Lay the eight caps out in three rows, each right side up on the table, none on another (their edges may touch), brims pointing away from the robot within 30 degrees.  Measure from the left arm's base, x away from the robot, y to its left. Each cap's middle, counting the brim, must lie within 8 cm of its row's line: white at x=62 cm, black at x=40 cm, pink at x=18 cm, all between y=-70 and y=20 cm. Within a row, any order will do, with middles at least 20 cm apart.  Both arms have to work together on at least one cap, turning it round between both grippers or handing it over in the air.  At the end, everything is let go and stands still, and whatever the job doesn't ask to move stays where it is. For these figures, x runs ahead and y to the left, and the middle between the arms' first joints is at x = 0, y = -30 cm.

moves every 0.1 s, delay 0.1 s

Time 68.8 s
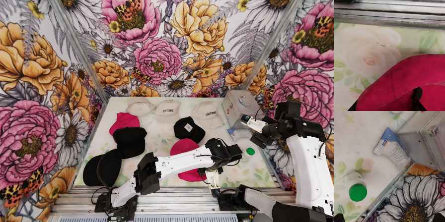C549 R613640332514589544561457567092 L555669295510599507401510504051

L542523480503525495490
L524518489501515497490
L516511496501509496490
L511500498500505495490
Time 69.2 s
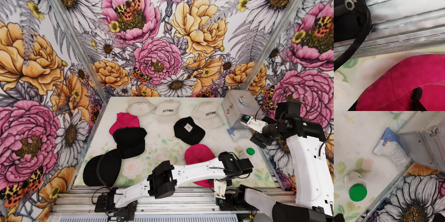C549 R613640332514589544561457567092 L564682291510599506403508522051

L509495498500504495490
L508493498500503495490
L508492497500503495490
L508491497500503495529
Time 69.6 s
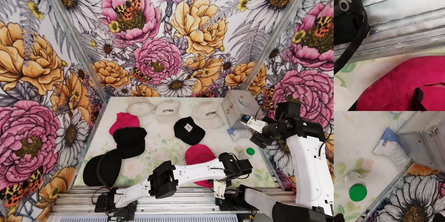C549 R613640332514589544561457567092 L564683291510599506403508523051

L507490498500503495529
L507490497500502495525
L503491496499502497500
L502490496499502497500
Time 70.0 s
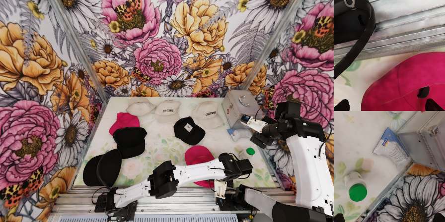C549 R613640332514589544561457567092 L566683291513599507404511524078

L501489496
L501489496
L501488497
L501487497
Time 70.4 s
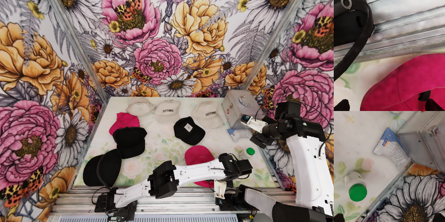C549 R613640332514589544561457567092 L566683291513599506404511525078

L501489498
L500493498
hold
L499504500
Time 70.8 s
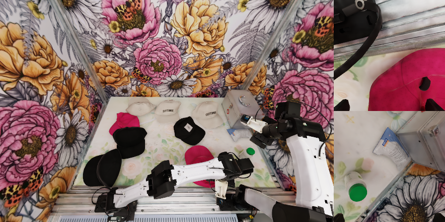C549 R613640332514589544561457567092 L566679290516599506404514526078

L499505500
L499505501
L499504501
L500503501
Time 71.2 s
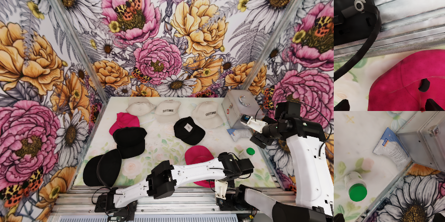C549 R613640332514589544561457567092 L566680290516599505404514526078

L500503501
L500503501
L500503501
L500503501
L500499501
L500495500
L499482500501499499500
L497471500501499497500
L488464504501496496500
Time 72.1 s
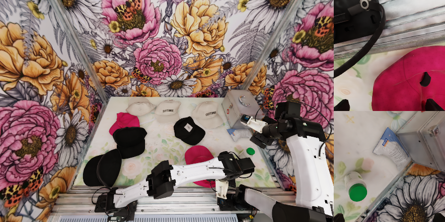C549 R613640332514589544561457567092 L567676290518598506405516526078

L479456508500492495500
L464453520499482493500
L456455531499473491500
L444471546497462492500
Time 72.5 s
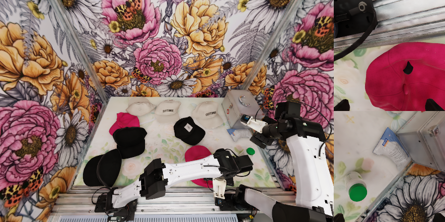C549 R613640332514589544561457567092 L556667292518598506403517516078

L442485554496454492500
L440495555495450493500
L441497554496448492500
L441495553496446492500
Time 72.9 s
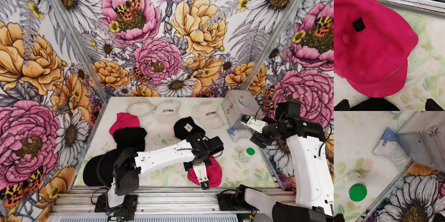C549 R613640332514589544561457567092 L532665308515598510406517469078

L441493553497445491500
L439493553497443491500
L437495552497442492500
L436496551497441492500
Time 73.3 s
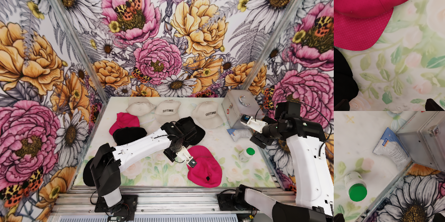C549 R613640332514589544561457567092 L510665324513598514439519423078

L435497551497440492500
L434497550497439492500
L434497550498439492500
L434497550499439492500
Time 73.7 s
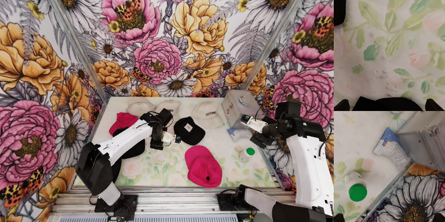C549 R613640332514589544561457567092 L487666340508598516497517401078

L433497549499440492500
L433498550499440492500
L433499553499441492500
L434500554499442492500
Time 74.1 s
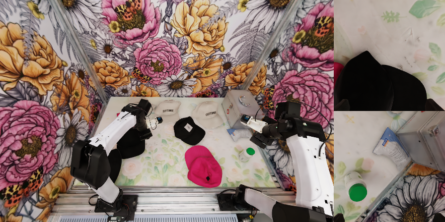C549 R613640332514589544561457567092 L465666355503598518555514418078

L433501552499444492500
L432501550499445493500
L431501549499446493500
L430502548499447493500
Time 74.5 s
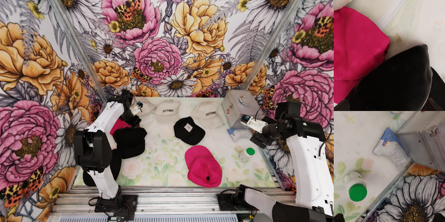C549 R613640332514589544561457567092 L443666372500598519592508461078

L429503547499449493500
L435503541499454493500
L441504535498458493500
L457504521497468494500
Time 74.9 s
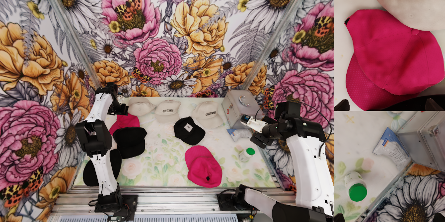C549 R613640332514589544561457567092 L421666389497598521600502507078

L470505512496476496500
L485506499495485497500
L492506495495491498500
L495506493496494499500
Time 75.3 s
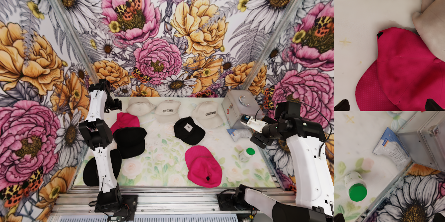C549 R613640332514589544561457567092 L415666393497598519597498525078

L496505497497496500500
L496505500499497501500
L495504501
L495505501
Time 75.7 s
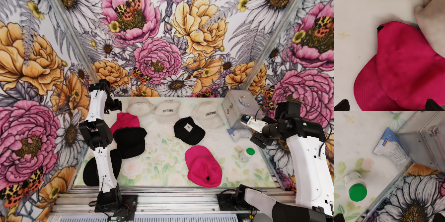C549 R613640332514589544561457567092 L415666392497598517596498527078

L496505501
L497504501
L497503501
L497502501
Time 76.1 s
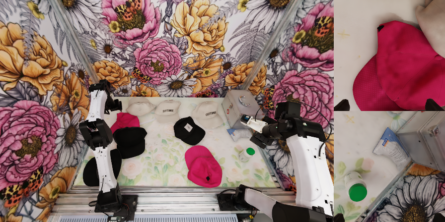C549 R613640332514589544561457567092 L415667392497599517596498528078

L498502501
L499501500
hold
hold
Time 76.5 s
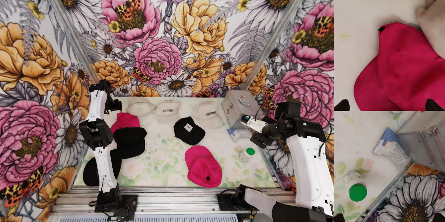C549 R613640332514589544561457567092 L415667393496598517596499528078

hold
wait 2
L500505501
L500510502499500500500
L499523504498500500500
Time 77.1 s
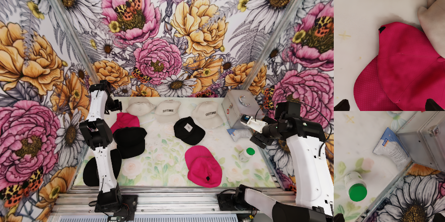C549 R613640332514589544561457567092 L415669392496599516596499528078

L499531507498500501500
L499540507
L499543508498500501500
L500537510
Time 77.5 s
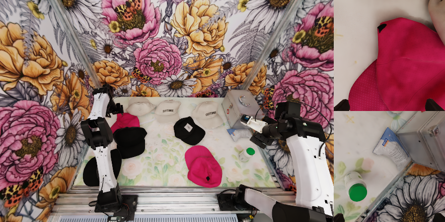C549 R613640332514589544561457567092 L414681392496599511596500528078

L499530512
L500523510503500501500
L500519509503500500500
L501513508503500500500
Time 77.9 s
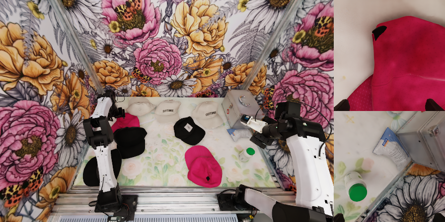C549 R613640332514589544561457567092 L414690394496599511596501529078

L501509507
L502505504
L502502504
L502501502
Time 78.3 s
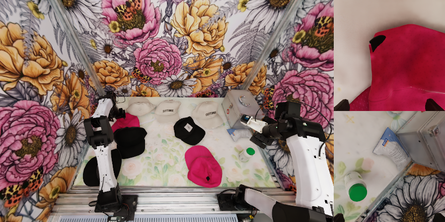C549 R613640332514589544561457567092 L413693395495599513596501529078

L503500501
L503501501
L503501501
L502501500500501500477
L502501500500501500477
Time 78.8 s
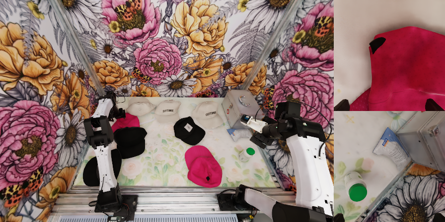C549 R613640332514589544561457567092 L413693395495599513596501529068

L501501500500501500469
L501500500500500500481
L500500500500500500460
L500500500500500500462
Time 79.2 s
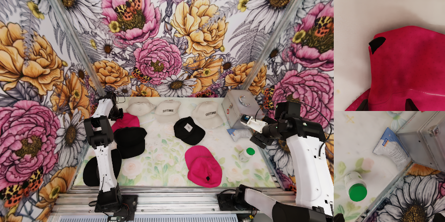C549 R613640332514589544561457567092 L413693395495599513596501529023

L500500500500500500477
L500500500500500500478
L500500500500500500478
hold
L498499501501501500490
L495497501502502500490
L489494503505504501490
L483490506507507501490
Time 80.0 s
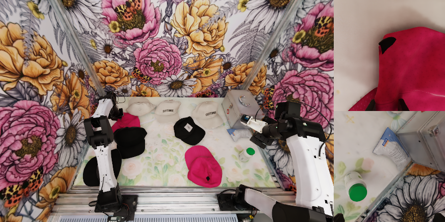C549 R613640332514589544561457567092 L413693395496599513596500528023

L474485509510509502490
L466480511513511504490
L463474512514512506490
L463468514516512507490
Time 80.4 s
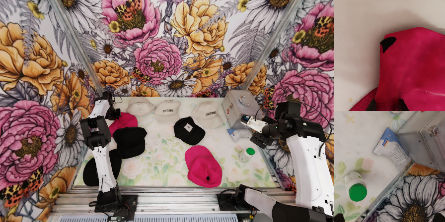C549 R613640332514589544561457567092 L407693396498598520598498521022

L469457517516512508490
L476446519517512509490
L485431520517511509490
L491418520517510508490
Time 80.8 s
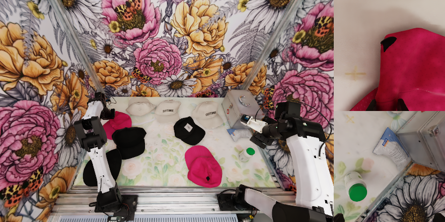C549 R613640332514589544561457567092 L399690398496596527599501512022

L497405514516508506490
L502401504513507505490
L517406490508510504490
L530414480504514504490
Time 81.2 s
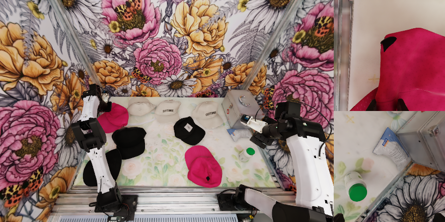C549 R613640332514589544561457567092 L397669403492592538600506506022

L549425471500523504490
L567432469498530505490
L581438466498537506490
L585442463498541507490
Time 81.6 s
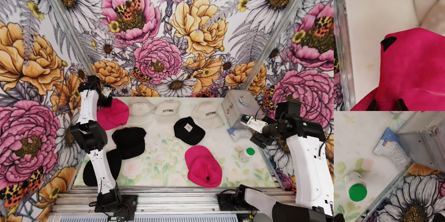C549 R613640332514589544561457567092 L413654396497594535598510482022

L581450455498542507490
L575460448497542506490
L571472440495541506490
L569478437495541505490
